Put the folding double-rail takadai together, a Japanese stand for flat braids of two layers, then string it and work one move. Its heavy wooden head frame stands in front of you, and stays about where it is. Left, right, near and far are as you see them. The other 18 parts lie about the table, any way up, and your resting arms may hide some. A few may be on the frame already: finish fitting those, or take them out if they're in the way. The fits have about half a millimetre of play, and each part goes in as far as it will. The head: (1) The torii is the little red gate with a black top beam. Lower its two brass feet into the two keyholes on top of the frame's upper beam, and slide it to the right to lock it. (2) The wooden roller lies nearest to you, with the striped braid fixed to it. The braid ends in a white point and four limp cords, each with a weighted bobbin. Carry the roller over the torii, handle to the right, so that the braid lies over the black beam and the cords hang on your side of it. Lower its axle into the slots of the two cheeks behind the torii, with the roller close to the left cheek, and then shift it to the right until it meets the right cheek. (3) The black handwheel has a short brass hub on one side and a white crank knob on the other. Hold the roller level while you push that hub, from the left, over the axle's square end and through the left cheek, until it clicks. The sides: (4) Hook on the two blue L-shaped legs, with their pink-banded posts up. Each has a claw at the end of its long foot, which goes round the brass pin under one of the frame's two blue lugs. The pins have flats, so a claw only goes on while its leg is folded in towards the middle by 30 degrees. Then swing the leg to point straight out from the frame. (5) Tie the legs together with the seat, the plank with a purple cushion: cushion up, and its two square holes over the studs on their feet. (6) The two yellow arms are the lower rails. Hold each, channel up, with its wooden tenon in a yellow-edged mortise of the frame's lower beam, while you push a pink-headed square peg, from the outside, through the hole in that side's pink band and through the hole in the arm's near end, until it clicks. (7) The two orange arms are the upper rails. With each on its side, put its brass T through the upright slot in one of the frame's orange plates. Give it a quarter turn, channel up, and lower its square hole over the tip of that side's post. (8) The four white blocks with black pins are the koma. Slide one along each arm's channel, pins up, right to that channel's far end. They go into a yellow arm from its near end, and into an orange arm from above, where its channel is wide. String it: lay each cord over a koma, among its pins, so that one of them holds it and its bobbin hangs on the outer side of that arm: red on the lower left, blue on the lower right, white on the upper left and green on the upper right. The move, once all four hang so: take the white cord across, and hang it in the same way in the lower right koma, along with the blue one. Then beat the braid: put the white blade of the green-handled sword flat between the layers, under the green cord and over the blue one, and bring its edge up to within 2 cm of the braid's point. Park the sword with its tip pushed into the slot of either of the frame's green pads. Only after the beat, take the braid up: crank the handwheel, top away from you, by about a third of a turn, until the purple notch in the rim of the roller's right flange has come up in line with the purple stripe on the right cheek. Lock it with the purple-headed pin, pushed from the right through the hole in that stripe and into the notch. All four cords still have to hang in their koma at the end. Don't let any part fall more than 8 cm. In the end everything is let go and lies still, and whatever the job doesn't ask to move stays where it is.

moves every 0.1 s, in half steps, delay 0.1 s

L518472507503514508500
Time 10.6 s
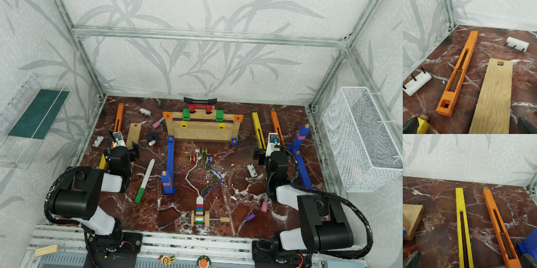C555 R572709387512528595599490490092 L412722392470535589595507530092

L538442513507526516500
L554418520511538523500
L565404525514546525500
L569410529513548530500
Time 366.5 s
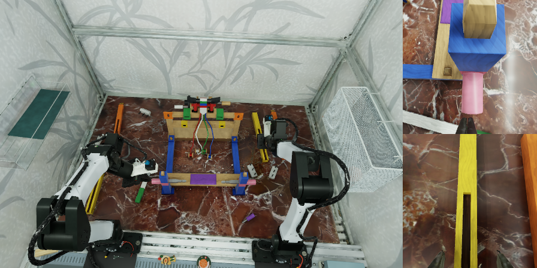C555 R574732408497575566600500505048 L451715346562579502505499400000

R499480530516500499500
R497480528516500499500
R497480528516500499500
R497480528514500497500
R497482528514500497500
R499482527513500499500
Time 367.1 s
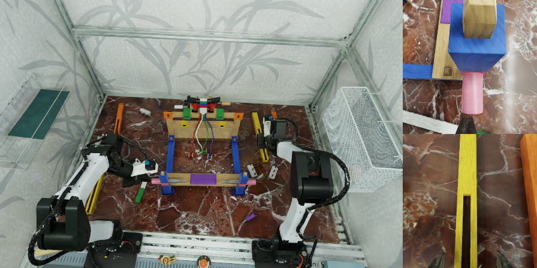C555 R574732409497575566600500505048 L451715346562579502505499400000

R499482527514500500500
R500482528514500500500
R499482527514500500500
R500480525514500500500
R502480524514500500500
R500480525514500500500
R500480525514500500500
R502482524514500500500
R502482524514500500500
R502480524514500500500
R502480524514500500500
R502480524514500500500
R502482524514500500500
R502480524514500500500
R500482523511500500500
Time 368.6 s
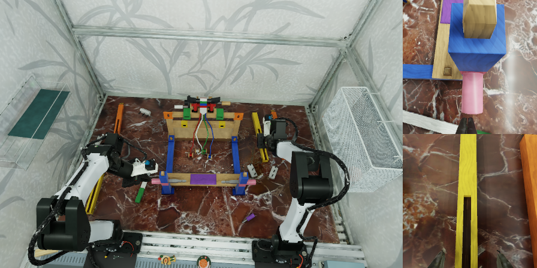C555 R574732409497574567600500505048 L451715346562579502505499400000

R500486520511500500500
R501486518511500500500
R500486520511500500500
R501486518510500499500
R501486518510500499500
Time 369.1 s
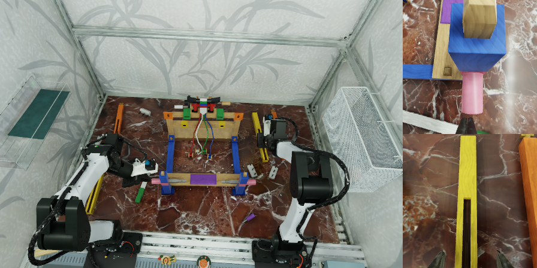C555 R574731409497574568600500504048 L451715346562579502505499400000

R501488518508500500500
R501486518508500500500
R501486518508500500500
R501488518510500499500
R501488518510500499500
R501488518508500500500
R501486518508500500500
R501486518510500499500
R501488518510500499500
R501486518510500499500
R501488518508500500500
R501488518508500500500
R501486518510500499500
R501488518510500499500
R501488518508500500500
R501488518508500500500
R501488518508500500500
R501486518510500499500
R501486518510500499500
R501488518508500500500
R501488516508500500500
R501490516508500500500
R501490516508500500500
R500490514508500500500
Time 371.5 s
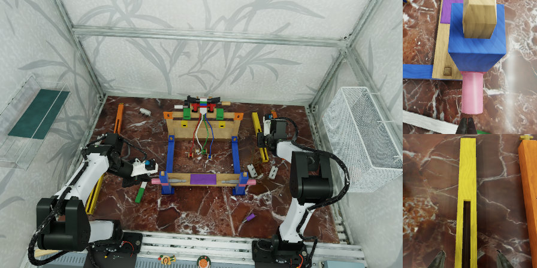C555 R574731410497573568600500504048 L451715346562579502505499400000

R500490514508500500500
R501492513507500499500
R501492513506500500500
R501492513506500500500
R500492511506500500500
R500492511506500500500
R501492513506500500500
R501492513506500500500
R500492511506500500500
R500492511506500500500
R500492511506500500500
R500492511506500500500
R501492513506500500500
R500492511506500500500
R501494510
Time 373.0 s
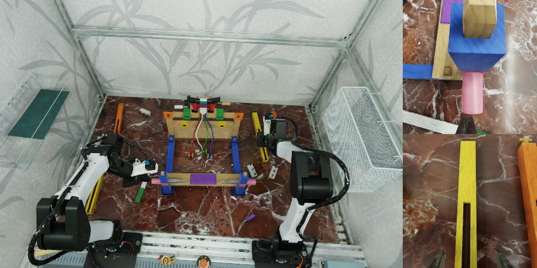C555 R574731411497572569600500504048 L451715346562579502505499400000

R500494508
R501496507
R501496507
R501496507
R500496506
R501496507
R500496506
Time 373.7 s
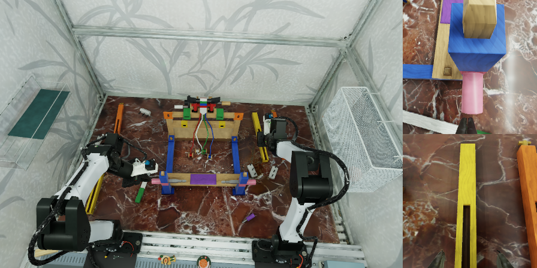C555 R574730411497572570600500504048 L451715346562579502505499400000

R501496504
R501496504
R501496504
R500496506
R497510520
R493524533
R494522528
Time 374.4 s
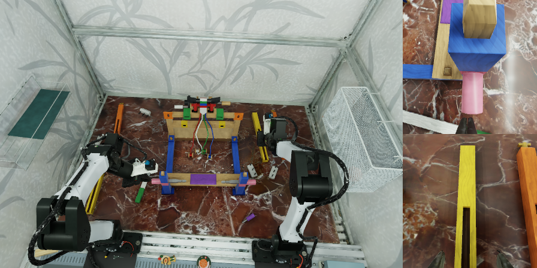C555 R574732413497571570600500504048 L451715346562579502505499400000

R492524525
R492516525
R490510530
R492512525
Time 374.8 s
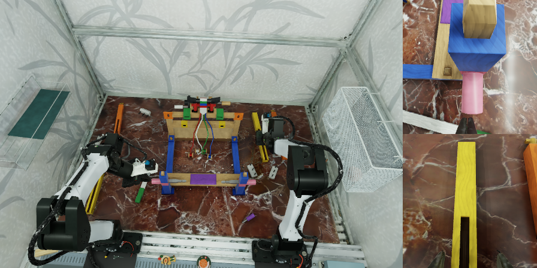C555 R573736417497572570600500504048 L451715346562579502505499400000

R492512520
R492510520
R492506514
R492506511
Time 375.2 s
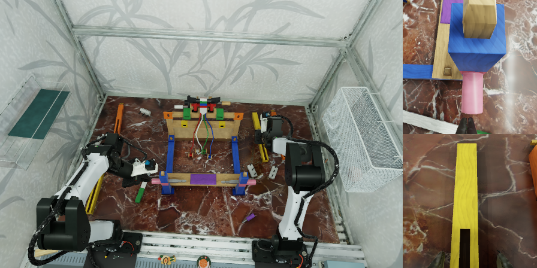C555 R573738420497572570600500504048 L451715346562579502505499400000

R493506513
R493508516
R493510516
R493506510
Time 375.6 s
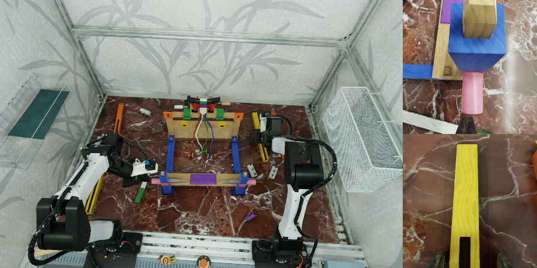C555 R573740421497571570600500504048 L451715346562579502505499400000

R493502504
R493502501
R494502500
R494502500
R494502500
R494502500
R494502500
R494502500
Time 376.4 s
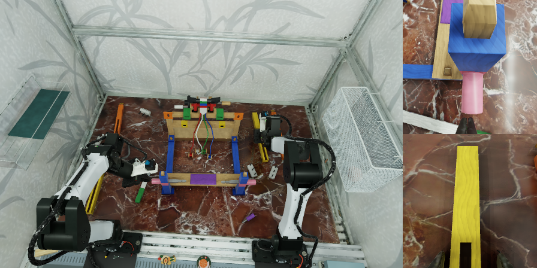C555 R572740422496571570600500505048 L451715346562579502505499400000

R497504500
hold
hold
hold
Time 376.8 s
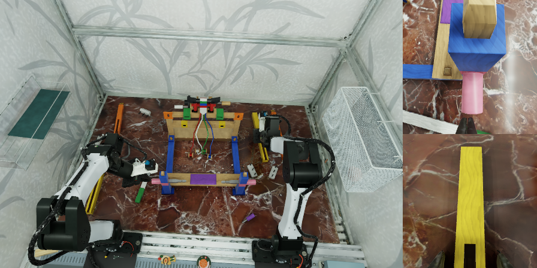C555 R572740422496571571600500505048 L451715346562579502505499400000

hold
R501502499499502499460
R501502499499502499460
R501502499497502500471
R500502497497500500477
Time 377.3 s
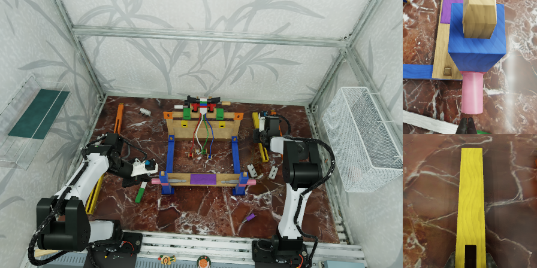C555 R572740422497570571600500504024 L451715346562579502505499400000

R500502497497500500477
R500504497497500500477
R499470496
R499436496
R496394484
R490356473500498503490
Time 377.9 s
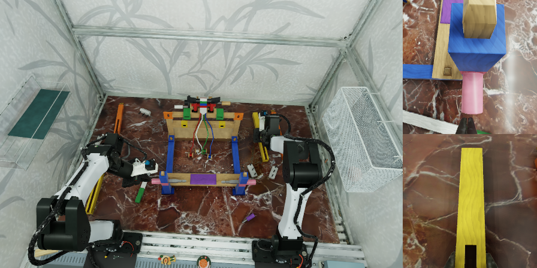C555 R572738422497573568600500504024 L451715346562579502505499400000

R484322462504496504490
R486354472507496504490
R483362463504496504490
R477378444500494506490
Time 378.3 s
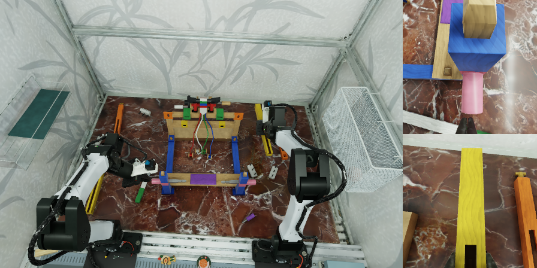C555 R571716419497570572600500504024 L451715346562579502505499400000

R470368425497492506490
R463348412503490508490
R469376435506490508490
R466384429507490510490
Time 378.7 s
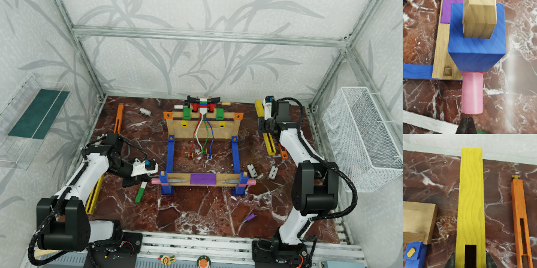C555 R567699409494570571600502507024 L451715346562579502505499400000

R456404414503490511490
R442402391503488511490
R433406391506488511490
R436428397506490511490
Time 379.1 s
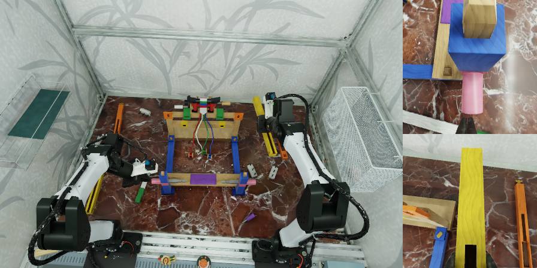C555 R559684398488566574599505512024 L451715346562579502505499400000

R443460407499492510490
R464488431494496506490
R463494435493500504490
R457492435497502503490
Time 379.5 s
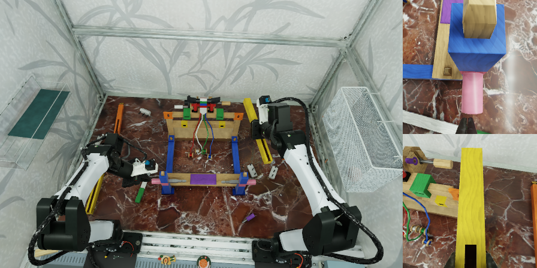C555 R550680388481566573598509517024 L451715346562579502505499400000

R445486425
R460484438500502503490
R464488445
R463498449500506500490
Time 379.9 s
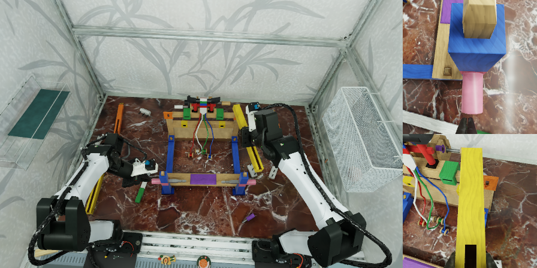C555 R540678380478566572597510520024 L451715346562579502505499400000

R447506442
R463502452
R467504459499508499490
R466506463500510497490
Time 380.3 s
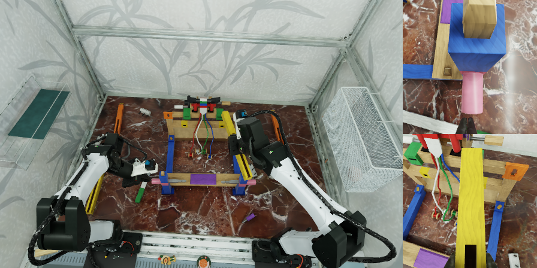C555 R529681373477568570597510522024 L451715346562579502505499400000

R449512458499510496490
R462512468499508496490
R466522478497512494490
R465522482500512494490
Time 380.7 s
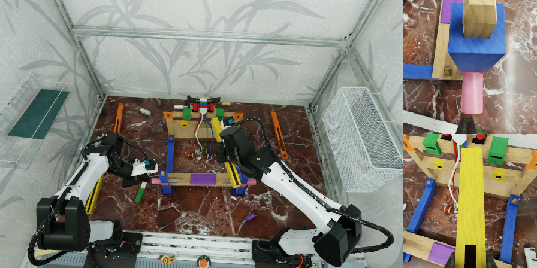C555 R519684367478569569597509522024 L451715346562579502505499400000

R449524480500512494490
R460514483501510496490
R462512493503510497490
R462512499506512497490
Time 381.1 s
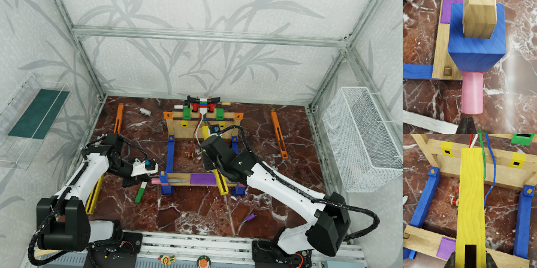C555 R509691363481572567598506521024 L451715346562579502505499400000

R445518499504510496490
R458512500506508497490
R460516509506508500490
R462518516508510500490
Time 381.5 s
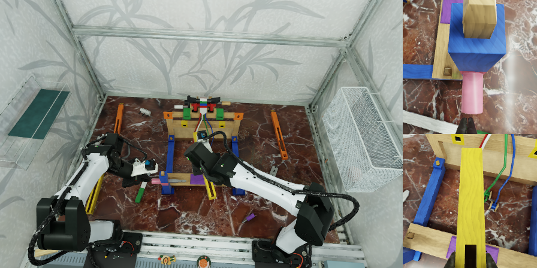C555 R500698361485574565598502521024 L451715346562579502505499400000

R452524520508508500490
R451538527508506500490
R458542534510504501490
R473520533511506503490
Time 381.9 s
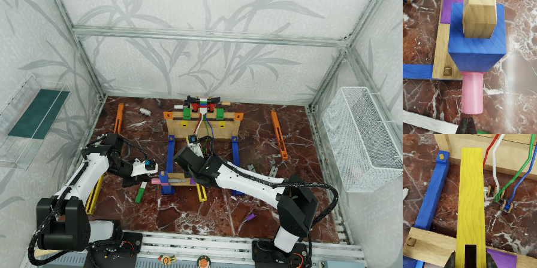C555 R492708364487575565598500520024 L451715346562579502505499400000

R479516538513504504490
R486514540511504503490
R490512538511502503490
R496512541510504499490
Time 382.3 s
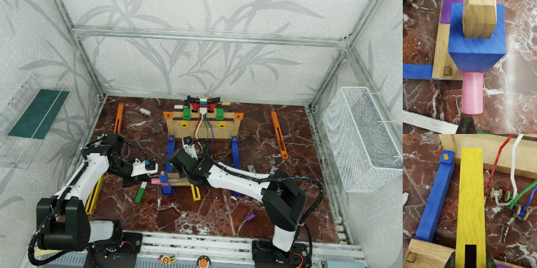C555 R487714367486574566598502520024 L451715346562579502505499400000

R502504544510504499490
R503500542508506497490
R502490538508504497490
R502480535508504500490
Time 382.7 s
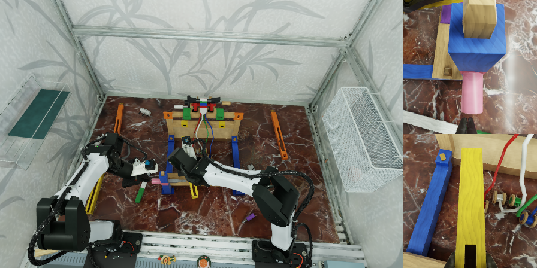C555 R486718371487574567598501518024 L451715346562579502505499400000

R503476534508504500490
R506478534507506499490
R506480531506506497490
R509484525506504497490
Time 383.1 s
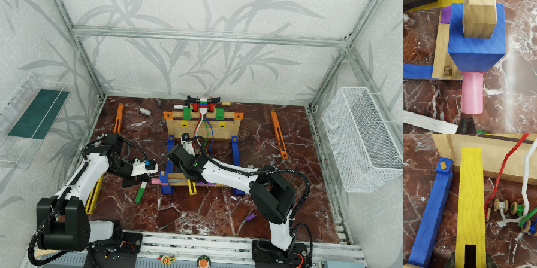C555 R485717375487572568599502517024 L451715346562579502505499400000

R513486524504504496490
R514486520504504496490
R513486521504504496490
R513486516504504496490
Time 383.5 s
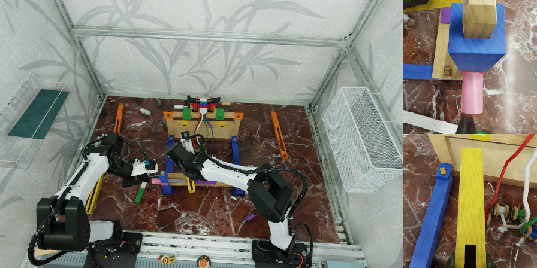C555 R485716376487572568599503516024 L451715346562579502505499400000

R513486513504502496490
R514486511506502494490
R514488511504502493490
R514486511504502493490
R514486511504502496490
R514486511504502496490
R516486510503502494490
R516486510503504494490
R516486510503502494490
R516488510503502494490
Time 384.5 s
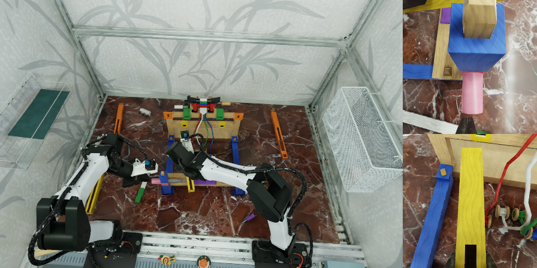C555 R484716377487572568599503516024 L451715346562579502505499400000

R516488510504502493490
R516488510504504493490
R516490510504504493490
R516490510504502493490
R517488508503502494490
R517486508503502494490
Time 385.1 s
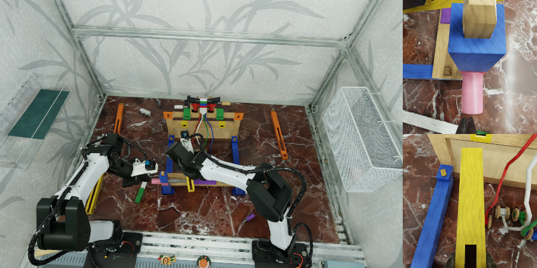C555 R484716377487572568599503516024 L451715346562579502505499400000

R517488508503502494490
R517488508503502494490
R517486508503502494490
R517488508503502494490
R517488508503502494490
R517488508503502494490
R517488508503502494490
R517486508503502494490
R516488507503502494490
R511488506504502496490
R507486504
R507486504
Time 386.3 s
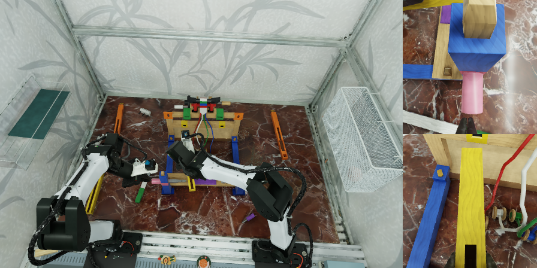C555 R485716377489572569599501515024 L451715346562579502505499400000

R507486504
R506488503
R506488503
R506486503
R506486503
R506488503
R506488503
R506486503
R506488503
R506488503
R506488503
R504486504
R500484506
R500484506
R501486504
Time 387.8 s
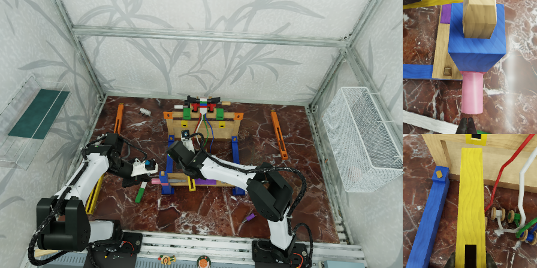C555 R485715378489571569599501515024 L451715346562579502505499400000

R504494501
R506496500
R504496501
R504496501
R504496501
R504496501
R504496501
R503496500
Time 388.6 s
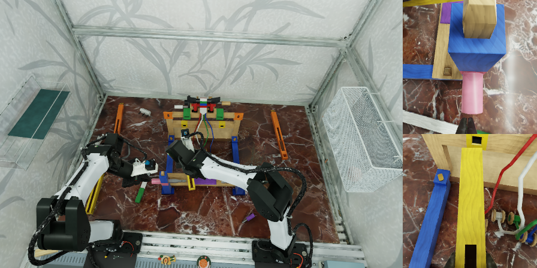C555 R485715378489571569599501515024 L451715346562579502505499400000

R503496500
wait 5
R500498506
R499498513500502500490
R499496513
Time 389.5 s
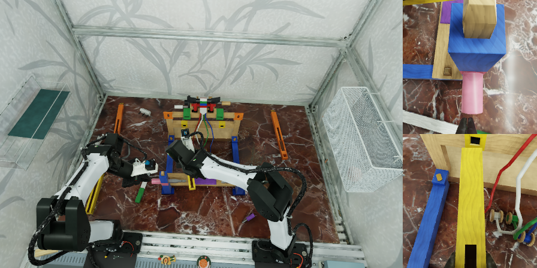C555 R486714379490571570599500515024 L451715346562579502505499400000

R497500517
R499510516500504497490
R499518516
R499518516
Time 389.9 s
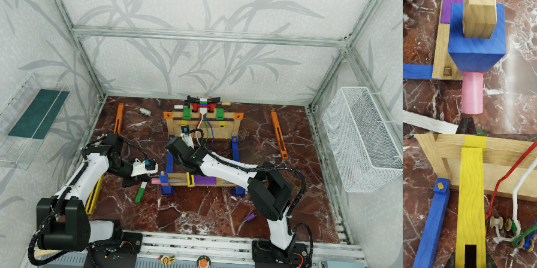C555 R485712381490570571599501513024 L451715346562579502505499400000

R500514517
R500512517499504499490
R500510517
R500500500500500500490
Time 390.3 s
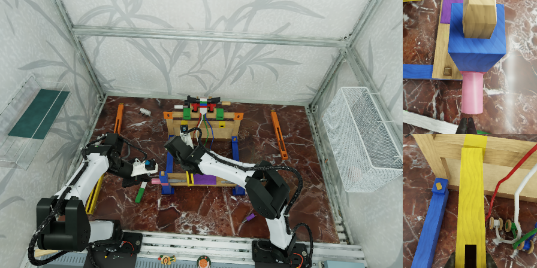C555 R485713382491571570599499513024 L451715346562579502505499400000

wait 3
R503500506
R504500510503504503490
R507500516506504503490
R509500520506506503490
R510502524507508504490
R511502525507508504490
R509504523506506503490
R509508517506506503490
R507508518506506503490
R507508518506506503490
R507506518504506501490
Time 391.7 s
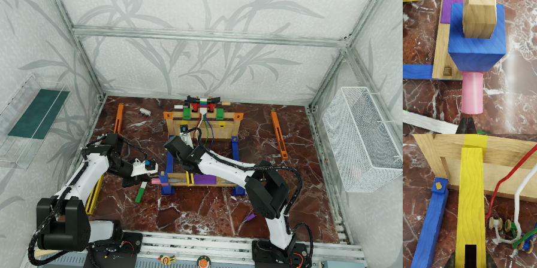C555 R485713382492571570599499513024 L451715346562579502505499400000

R509506517504506501490
R509506517504506501490
R509506517504506501490
R509506517506506503490
R507506518506506503490
R509506517504506501490
R509504517504506501490
R509504517504506501490
